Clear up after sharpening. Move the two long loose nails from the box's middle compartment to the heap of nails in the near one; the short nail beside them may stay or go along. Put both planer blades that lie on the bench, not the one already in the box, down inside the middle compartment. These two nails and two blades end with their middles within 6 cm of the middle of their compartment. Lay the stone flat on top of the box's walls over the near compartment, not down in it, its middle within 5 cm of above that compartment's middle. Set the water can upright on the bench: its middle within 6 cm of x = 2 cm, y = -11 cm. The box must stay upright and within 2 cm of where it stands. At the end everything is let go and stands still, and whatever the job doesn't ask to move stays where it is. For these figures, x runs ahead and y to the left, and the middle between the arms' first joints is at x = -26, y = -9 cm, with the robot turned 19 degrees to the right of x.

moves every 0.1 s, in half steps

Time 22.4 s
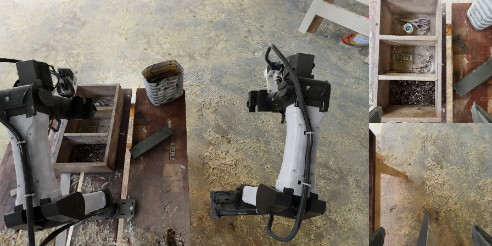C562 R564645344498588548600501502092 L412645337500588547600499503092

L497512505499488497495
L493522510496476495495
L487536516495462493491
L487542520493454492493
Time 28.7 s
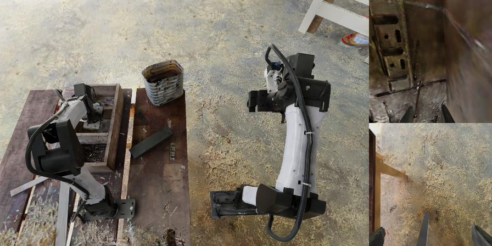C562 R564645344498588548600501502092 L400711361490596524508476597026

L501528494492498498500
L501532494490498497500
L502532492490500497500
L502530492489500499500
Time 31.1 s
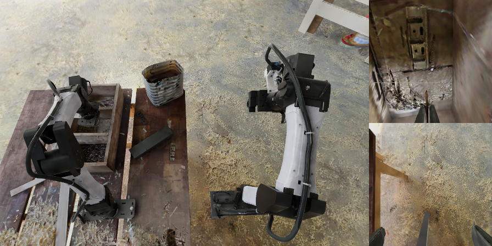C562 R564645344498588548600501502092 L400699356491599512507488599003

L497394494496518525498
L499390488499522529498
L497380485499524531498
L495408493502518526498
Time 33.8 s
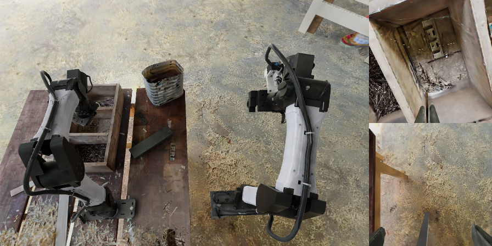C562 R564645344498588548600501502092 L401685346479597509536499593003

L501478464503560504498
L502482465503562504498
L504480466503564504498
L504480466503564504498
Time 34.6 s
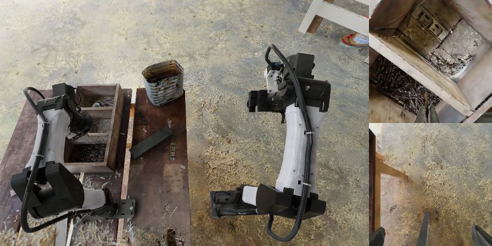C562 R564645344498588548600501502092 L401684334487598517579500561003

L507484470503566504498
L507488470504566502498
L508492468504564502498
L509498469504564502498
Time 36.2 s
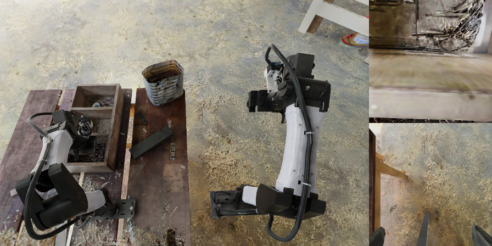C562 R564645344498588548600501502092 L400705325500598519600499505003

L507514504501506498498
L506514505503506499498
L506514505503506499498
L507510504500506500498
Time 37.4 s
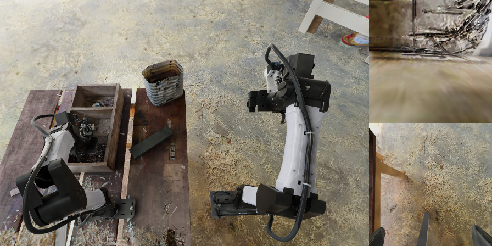C562 R564645344498588548600501502092 L401709326500598518600499505003

L504496505
L503496504
L501496503
L501496503
L501496503
L501496503
L501496503
L499496502
L499496502
hold
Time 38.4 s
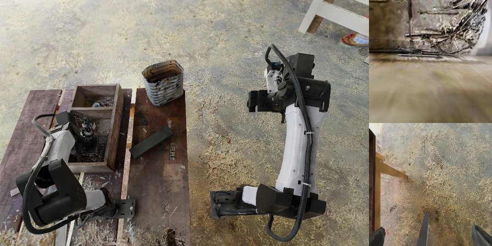C562 R564645344498588548600501502092 L401709326500598518600499503003

hold
L499496502503500499514
L499496502503500499512
L499496502503500499508
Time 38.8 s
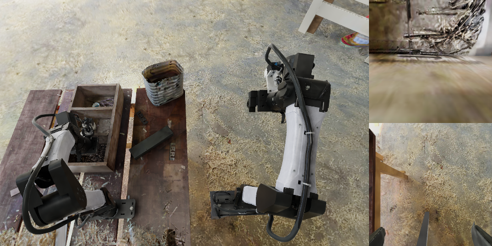C562 R564645344498588548600501502092 L401709326501598518600499502014

hold
hold
hold
L494452508507498504500
L492406516514498507500
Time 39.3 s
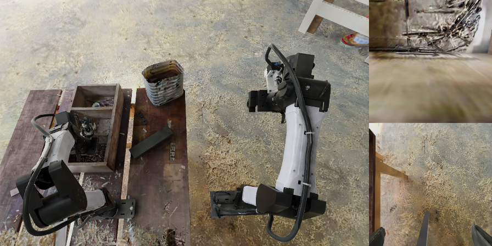C562 R564645344498588548600501502092 L402706325501598518600498502014

L489370526514502507500
L488360528511506506500
L488402528504520502500
L487440534501534498500
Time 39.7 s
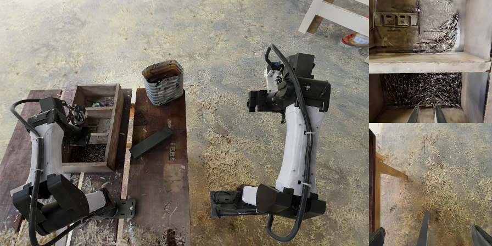C562 R564645344498588548600501502092 L401686328501597523600500496014

L489474535497546496500
L488488532496550495500
L488490532499554497500
L488490532502556496500
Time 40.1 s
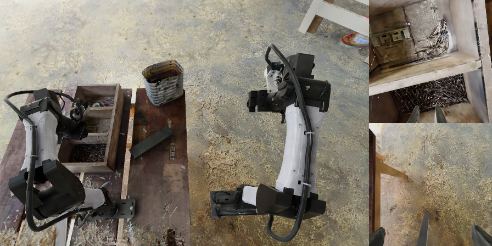C562 R564645344498588548600501502092 L399684333508598520596498472014

L488496532500556496500
L488498532500556496500
L488502532500556496500
L488502532502556496500
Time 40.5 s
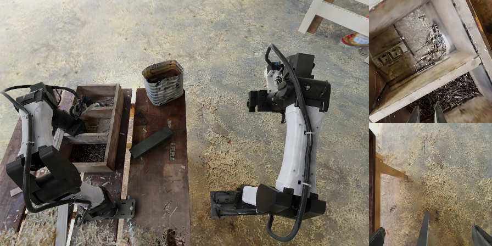C562 R564645344498588548600501502092 L398683338515598516585496447014

L488504532502556496500
L488504532502556496500
L487504529501556494500
L487504529501554494500
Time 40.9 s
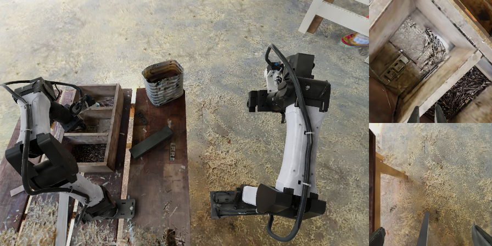C562 R564645344498588548600501502092 L397684342521597511566494425014

L486506531503554495500
L488506532503554495500
L486508531500556496500
L489510530500556496500
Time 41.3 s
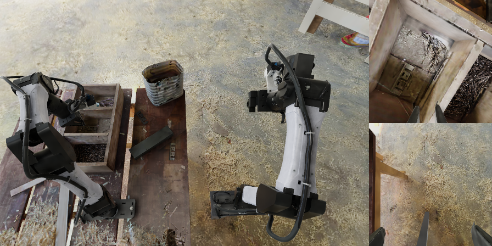C562 R564645344498588548600501502092 L395684346525597504544493410014

L489516530498556495496
L489518526498556495500
L490526524493556496500
L490532520490556497500
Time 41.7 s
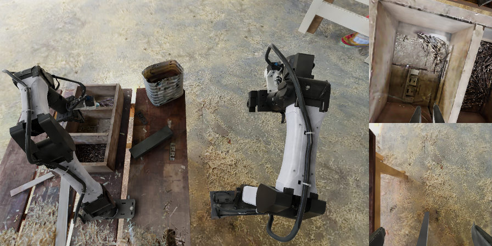C562 R564645344498588548600501502092 L393686350528596496518490402011

L494556503478546500500
L495576484466536500500
L497584471462524503500
L496578469464514504500
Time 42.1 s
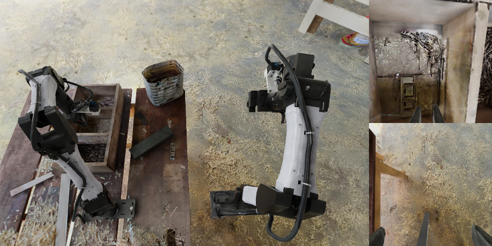C562 R564645344498588548600501502092 L393695349526594479501478403011

L497570467464508504500
L496560473471504503500
L500554475474502502500
L499546477477500501500
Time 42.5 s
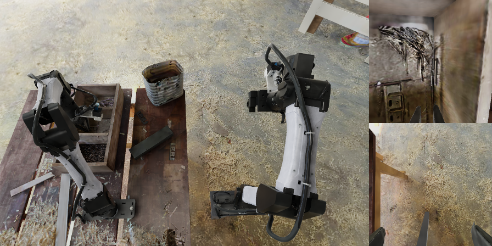C562 R564645344498588548600501502092 L393702346524592468499468405011

L501544480478500502500
L501542480481500501500
L503540481481500501500
L503540481481498501500
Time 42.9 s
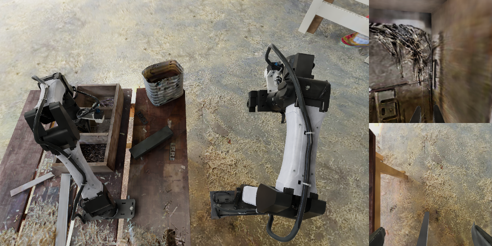C562 R564645344498588548600501502092 L393705345524590464498464407011

L503540481481498501500
L502538483482498500500
L501532485484498501500
L502526488487498500500
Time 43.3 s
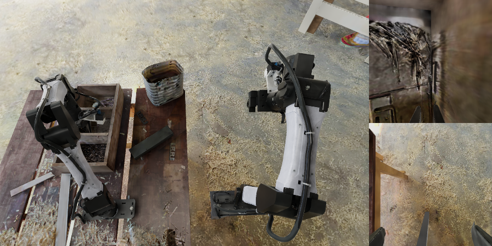C562 R564645344498588548600501502092 L393707344524589461498461408011

L502522488488498501500
L502522488488498501500
L502522488488498501500
L502522488488498501500
L502522488488498501500
L502520488488498501500
L503518490491500500500
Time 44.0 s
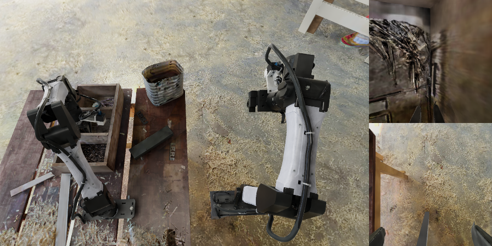C562 R564645344498588548600501502092 L393709343524588459499458409011

L501510494494500499500
L502506496
L502506496
L501506498
L501504498
L501504498
L501504498
L501504498
L501504498
L501504498
L501504498
hold
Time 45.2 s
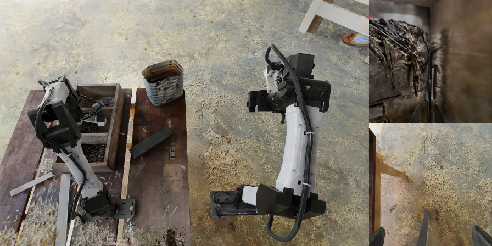C562 R564645344498588548600501502092 L393710342524587458499457410011

hold
hold
hold
hold
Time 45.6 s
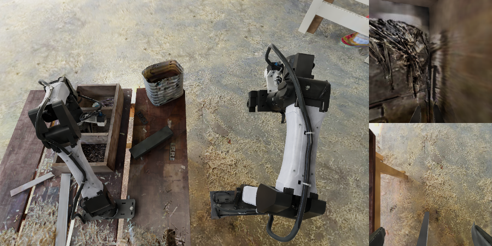C562 R564645344498588548600501502092 L393710342524587457499456410011

hold
L501500498497498501500
L502502492496496500500
L502508492494498499500
L502512492493498496500
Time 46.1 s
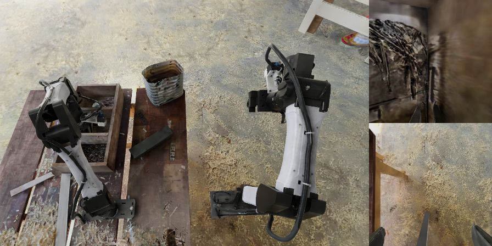C562 R564645344498588548600501502092 L393711341525586455500454411010

L501512494493498496500
L502514496
L499514497496500498500
L500512496
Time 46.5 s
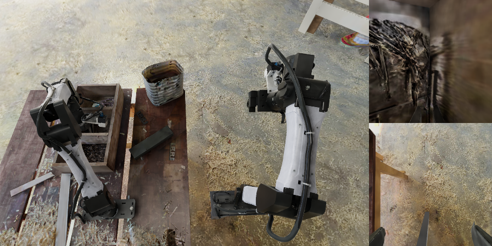C562 R564645344498588548600501502092 L394713341526585453499452412010

L499508497
L499504497
L499504497
L499504497
L499504497
L499504497
L499504497
L499504497
L499504497
L499504497
L499504497
L499504497
L499504497
L499506493495500497500
L499510488493498496500
L502514488491498495500
L502516488491498495500
L502518488491500495500
L502518488489498494500
L503518486489498494500
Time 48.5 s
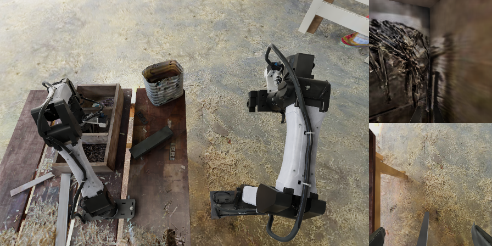C562 R564645344498588548600501502092 L394713341526584452499451413010

L503520486491498495500
L503522486491498495500
L503522486491498495500
L503522486491498495495
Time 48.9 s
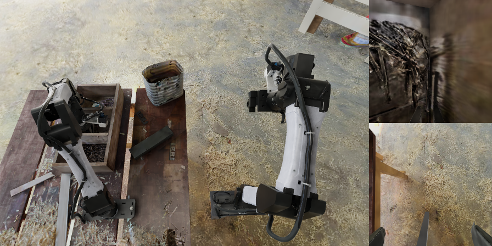C562 R564645344498588548600501502092 L394713341526584452499451413008

L503522486491498495495
L503522486491498495496
L503522486491498495500
L503520486491498495500
L503520486491498495500
L503514499502498496506
L500508509513500500500
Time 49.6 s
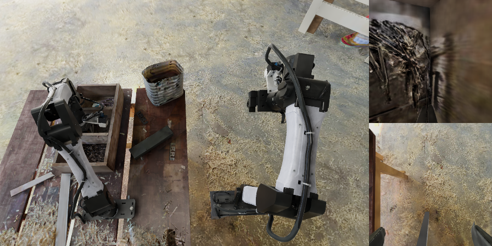C562 R564645344498588548600501502092 L394713341525584453499451413000

L498484521524498501500
L495458531534498504500
L493416539543494504500
L493372544552490504500
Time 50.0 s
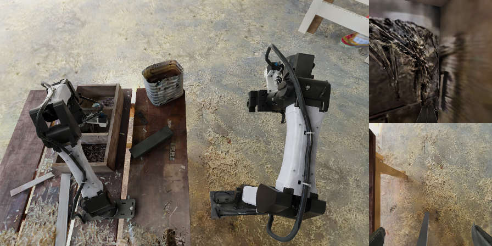C562 R564645344498588548600501502092 L394713343526588460501458409000

L498352539557480507500
L503346533561470509500
L506360528558464510500
L509376521552458509500
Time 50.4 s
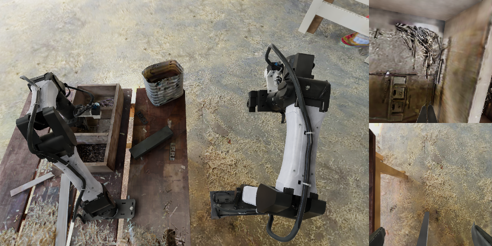C562 R564645344498588548600501502092 L393697347525595484515480403000

L509388518547458509500
L510392516545458508500
L508414515534470504500
L508436511524480501500
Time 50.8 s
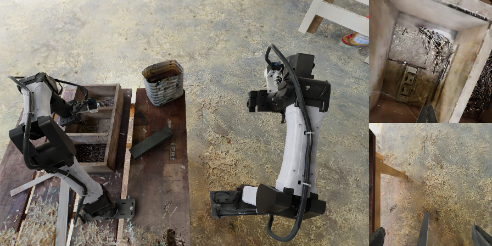C562 R564645344498588548600501502092 L393689348524597500532492406000

L506458510516490499500
L504464509513494500500
L504462509515496501500
L504462509515496501500
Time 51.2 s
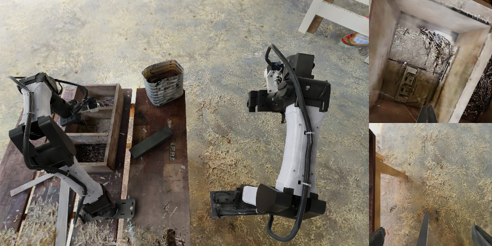C562 R564645344498588548600501502092 L393690348524597500534492406000

L504462509515496501500
L504462509515498501500
L504462509515498501500
L504462509515498501500
L504462509515498501500
L504462509515498501500
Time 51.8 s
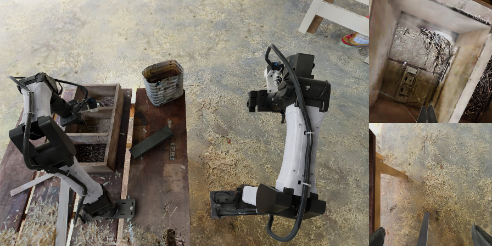C562 R564645344498588548600501502092 L393689348524597500535491407000

L504462509515498501500
L503462508515498501500
L501464507514498503500
L499470506512500504500
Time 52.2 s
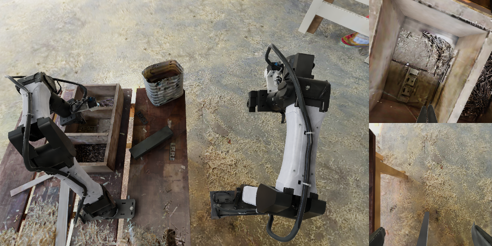C562 R564645344498588548600501502092 L394688349525597503535494407000

L499476506509500505500
L498478504507500504500
L498480504507500504500
L498478504509500505500
L498478504507500504500
L498478504507500504500
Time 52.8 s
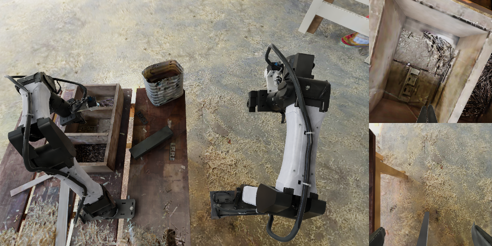C562 R564645344498588548600501502092 L394687349525597504535494407000

L498480504507500504500
L498480504507500504500
L498480504507500504500
L498480504507500504500
L499480502507500504500
L497486505503510504490
L495494509499520502500
L494510511493530501500
L495530506485538499500
L496544500479542498500
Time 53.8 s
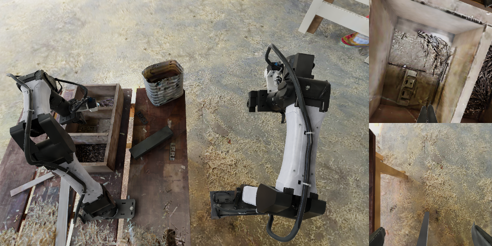C562 R564645344498588548600501502092 L394690348528596495526487404000

L496544500480546499500
L496546498479544501500
L497550494478540500500
L496554487473532500500
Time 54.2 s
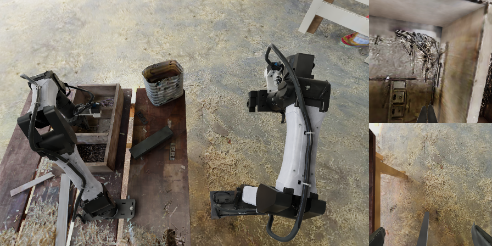C562 R564645344498588548600501502092 L394699346530593476509473404000

L497554485472526501500
L495540488480520503500
L496530491485516503500
L497524489487514504500
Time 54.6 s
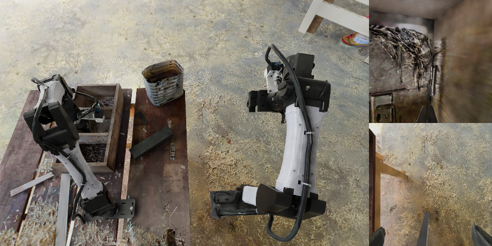C562 R564645344498588548600501502092 L394706344529589465503462408000

L499526488486512502500
L502526488486512502500
L502520488488510501500
L504518488488510501500
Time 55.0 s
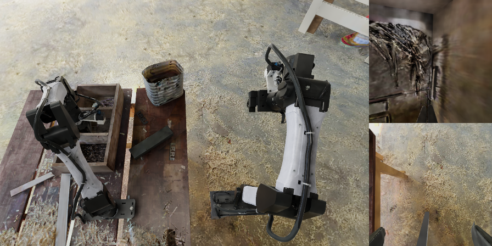C562 R564645344498588548600501502092 L393709343528588461502458409000

L505518487487508500500
L506522485485508499500
L505524482485508499500
L505518487488508501500
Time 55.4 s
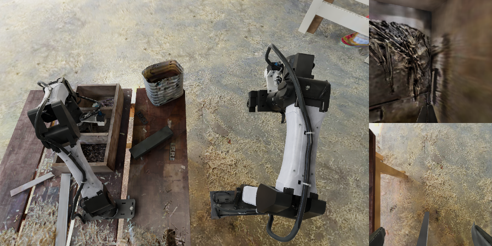C562 R564645344498588548600501502092 L394711342528586457501455411000

L504514488490508502500
L505510491492508503500
L505510491493506501500
L505510491493506501500
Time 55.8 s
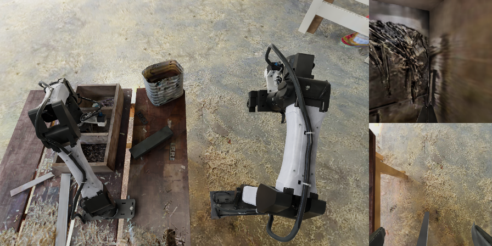C562 R564645344498588548600501502092 L394711341528585456501454411000

L504508493493506501500
L503508495493506501500
L503508495495506502500
L503508495495506502500
L503508495495506502500
L503506495495506502500
L503506495495506502500
L503506495495506502500
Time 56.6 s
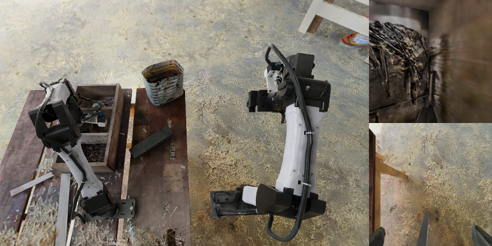C562 R564645344498588548600501502092 L394712341527585455500453412000

L501506494496504500500
L503506495496504500500
L503506495496504500500
L503506495496504500500
L504512493492504498500
L506516489490504497500
L504518488490504497500
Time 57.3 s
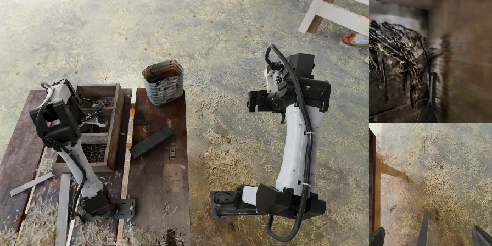C562 R564645344498588548600501502092 L394713341528584454500452412000

L503516490490504497500
L504518488490504497500
L504520488490504497500
L505520496492504498500
L504522502496504500500
L503524508499504502500
L501524512501504503500
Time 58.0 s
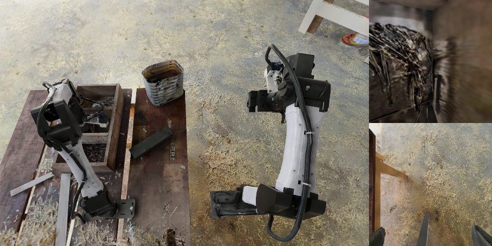C562 R564645344498588548600501502092 L395714342526585454499453412000

L498522512504504502500
L496520516505504503500
L496520521509504505500
L495522527512504506500
L495522527511504506500
L496522525511504506500
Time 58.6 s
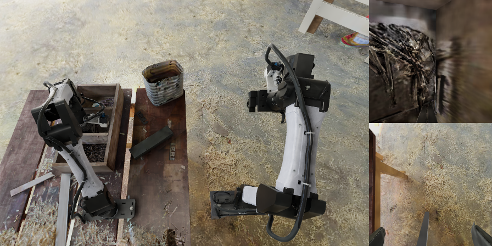C562 R564645344498588548600501502092 L395714342525585454499453412000

L495480527521500502500
L492438528534496500500
L493438526531496501500
L496444516523498499500
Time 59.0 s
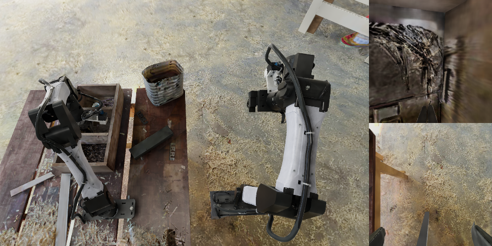C562 R564645344498588548600501502092 L394710346524590464501463407000

L497470501508500497500
L498486490497502496500
L499492484493502496500
L496498487492502498500
